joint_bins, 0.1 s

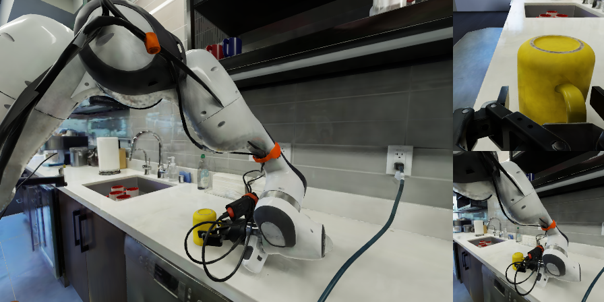R joints -25 36 -2 -109 55 83 30, 493 5 51, -11 97 -21, 99 11 -2, 89. Camera 109 -429 359, 73 67 -9, 68 -74 0

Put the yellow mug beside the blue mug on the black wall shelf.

128 128 128 128 128 128 128 255
